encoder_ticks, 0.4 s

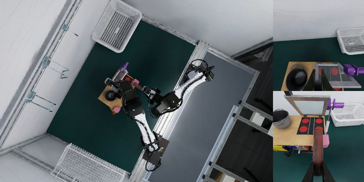R joints 67 93 83 -56 52 60, 263 -29 241, 83 -8 -55, -11 -99 -2, 16. L joints -40 119 139 -61 -25 -24, 449 25 342, 80 -11 -59, -13 -99 2, 12. Camera 286 43 1378, 2 -4 -100, -89 -46 0
2805,3101,2995,1410,2638,2734,16,1598,3398,3625,1350,1769,1778,12

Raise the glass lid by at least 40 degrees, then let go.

2753,3208,3079,1498,2601,2656,0,1598,3392,3604,1349,1773,1782,11
